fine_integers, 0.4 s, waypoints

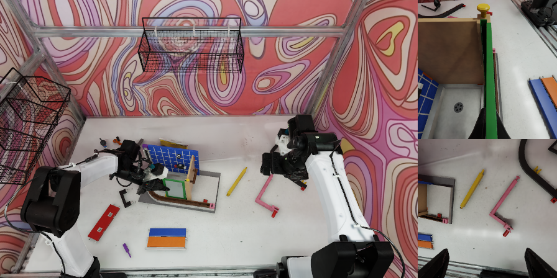R 277 -278 222, 29 18 -94, -2 -98 -19, 85. L 290 92 99, -13 -83 -54, -99 16 0, 4. Camera -120 -59 872, 64 -1 -77, -1 -100 0
27677,-27805,22196,-29211,705,-4275,8474,29019,9217,9937,14571,-17188,8046,395

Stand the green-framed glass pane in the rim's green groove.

27682,-27818,22189,-29279,614,-4311,8580,29443,8568,10053,14356,-17007,8257,0
